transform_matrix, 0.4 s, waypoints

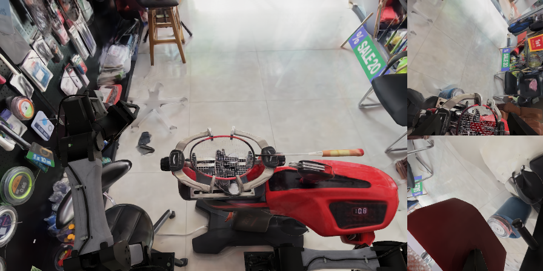R 84 -666 713, 59 -32 -74, -43 65 -63, 0. L 375 239 1321, 79 -33 -51, 18 -68 71, 69. Camera -90 4 1902, 55 1 -83, -1 -100 -2
right matrix: -0.679 -0.433 0.594 0.084 -0.693 0.645 -0.322 -0.666 -0.244 -0.630 -0.738 0.713; gripper: 0.000
left matrix: 0.580 0.179 0.795 0.375 0.656 -0.681 -0.325 0.239 0.483 0.710 -0.512 1.321; gripper: 0.069

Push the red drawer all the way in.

right matrix: -0.635 -0.401 0.660 0.113 -0.711 0.638 -0.297 -0.661 -0.302 -0.657 -0.691 0.717
left matrix: 0.579 0.178 0.796 0.375 0.656 -0.681 -0.325 0.239 0.484 0.710 -0.511 1.321
